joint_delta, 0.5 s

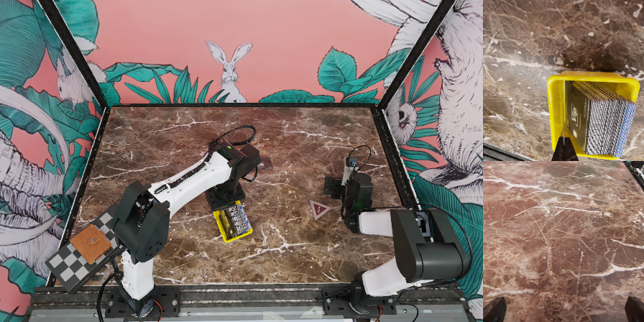R joints 1 91 23 38 9 -3, 379 -325 49, 86 -14 -50, -9 -99 11, 95. L joints -43 110 91 -79 -3 -65, 249 86 100, -7 13 -99, 37 -92 -15, 0. Camera -93 42 893, 54 -2 -84, -1 -100 1

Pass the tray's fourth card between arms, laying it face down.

L499489497491498499500
